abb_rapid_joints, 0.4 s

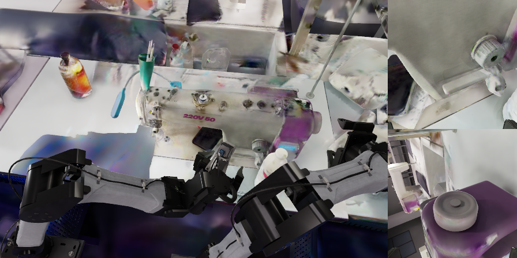R joints -58 105 89 -45 -54 42, 339 -521 215, 85 18 -50, -51 1 -86, 92. L joints -71 120 75 15 -43 -20, 279 -246 120, 85 -39 -36, -42 -91 -1, 91. Camera -101 -206 809, 57 8 -82, 14 -99 0
T_ROB_R: MoveAbsJ [-58.5,105.0,89.4,-44.6,-54.5,42.1], vmax, fine, tool0;
T_ROB_R: g_MoveTo 91.8;
T_ROB_L: MoveAbsJ [-71.4,120.1,75.4,15.3,-43.0,-19.9], vmax, fine, tool0;
T_ROB_L: g_MoveTo 91.2;

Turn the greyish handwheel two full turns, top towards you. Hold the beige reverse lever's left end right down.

Stop;
